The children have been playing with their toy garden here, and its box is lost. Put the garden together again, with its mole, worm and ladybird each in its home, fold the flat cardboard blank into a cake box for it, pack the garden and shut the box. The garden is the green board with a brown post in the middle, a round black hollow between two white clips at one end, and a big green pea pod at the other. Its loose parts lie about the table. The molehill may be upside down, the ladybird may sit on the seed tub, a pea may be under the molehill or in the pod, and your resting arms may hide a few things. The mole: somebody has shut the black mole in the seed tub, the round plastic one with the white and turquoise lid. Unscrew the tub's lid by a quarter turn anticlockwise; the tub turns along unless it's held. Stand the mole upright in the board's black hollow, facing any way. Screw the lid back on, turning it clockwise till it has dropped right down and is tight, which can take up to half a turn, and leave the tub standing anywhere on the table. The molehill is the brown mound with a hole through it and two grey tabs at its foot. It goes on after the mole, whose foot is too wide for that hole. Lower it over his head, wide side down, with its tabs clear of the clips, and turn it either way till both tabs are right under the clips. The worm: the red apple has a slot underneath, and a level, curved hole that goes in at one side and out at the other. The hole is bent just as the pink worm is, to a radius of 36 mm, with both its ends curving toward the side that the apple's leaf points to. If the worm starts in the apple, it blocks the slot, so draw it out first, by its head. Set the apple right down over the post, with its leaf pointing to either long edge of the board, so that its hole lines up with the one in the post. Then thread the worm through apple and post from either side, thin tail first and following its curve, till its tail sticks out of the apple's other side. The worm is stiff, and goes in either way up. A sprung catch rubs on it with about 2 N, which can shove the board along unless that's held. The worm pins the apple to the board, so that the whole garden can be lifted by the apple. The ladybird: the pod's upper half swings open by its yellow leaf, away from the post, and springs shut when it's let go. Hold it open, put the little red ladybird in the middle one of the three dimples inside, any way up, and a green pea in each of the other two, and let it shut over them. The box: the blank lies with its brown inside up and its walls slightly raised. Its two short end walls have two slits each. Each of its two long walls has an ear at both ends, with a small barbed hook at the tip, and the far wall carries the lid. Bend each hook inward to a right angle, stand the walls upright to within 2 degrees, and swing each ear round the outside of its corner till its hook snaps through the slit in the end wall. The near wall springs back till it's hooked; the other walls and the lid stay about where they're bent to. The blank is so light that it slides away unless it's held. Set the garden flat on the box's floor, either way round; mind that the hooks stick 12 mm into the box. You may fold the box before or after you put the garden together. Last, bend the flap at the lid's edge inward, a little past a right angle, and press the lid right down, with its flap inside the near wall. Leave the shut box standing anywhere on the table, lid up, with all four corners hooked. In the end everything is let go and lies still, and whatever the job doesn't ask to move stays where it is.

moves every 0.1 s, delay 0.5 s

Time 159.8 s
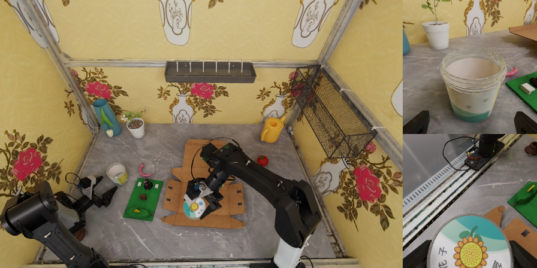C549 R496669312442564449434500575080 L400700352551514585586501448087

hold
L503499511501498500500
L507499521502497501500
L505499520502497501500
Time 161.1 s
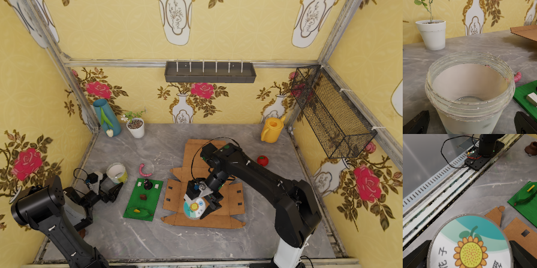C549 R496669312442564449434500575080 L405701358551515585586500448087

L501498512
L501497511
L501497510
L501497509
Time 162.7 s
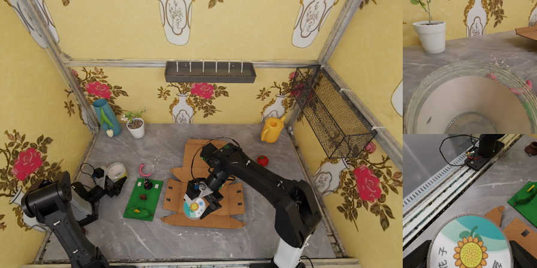C549 R496669312442564449434500575080 L407702365550514585586501449073

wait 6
L501495499498501499490
L501492498496501498490
L511479491495505497490
L521468483496509497490
L536461472497515498490
L547461464498519498490
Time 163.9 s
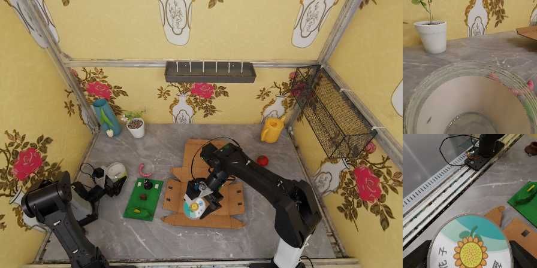C549 R496669312442564449434500575080 L407702365550515586586500450073

L548472462497519498490
L545481463496518498490
L540488466495517498490
L529495474495513498490
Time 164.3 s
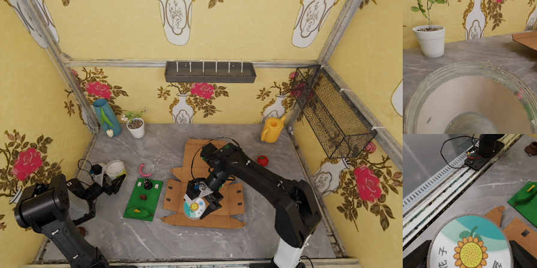C549 R496669312442564449434500575080 L411692363554516583584498446073

L529496474497513498490
L532496471497513498490
L538491467499515498490
L529491475500512499490
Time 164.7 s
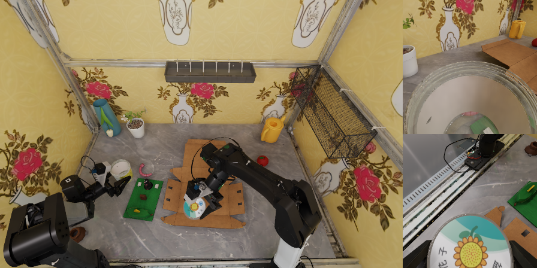C549 R496669312442564449434500575080 L424681353567516573574499433073

L529493475501513499490
L531496474500513499490
L538494469501516499490
L530494474502513499490
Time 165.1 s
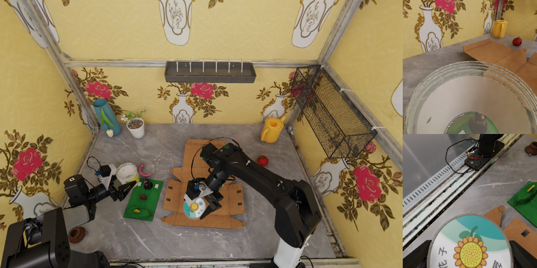C549 R496669312442564449434500575080 L433678347574517565566497425073

L529497474502513499490
L531501473501513499490
L538501469501515499490
L529499476502512499490
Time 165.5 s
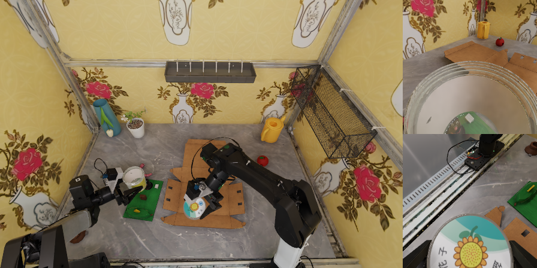C549 R496669312442564449434500575080 L443675340582516555556499417073

L526501478503511500490
L527504479503510500490
L533507475503512500490
L526505480503509499490
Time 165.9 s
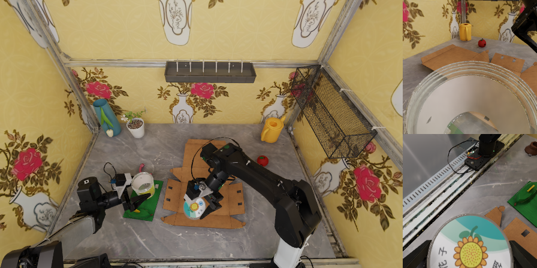C549 R496669312442564449434500575080 L454674332589515543544500410073

L521507486504507499490
L517510490504505499490
L516511490504505499490
L513508492504504499490
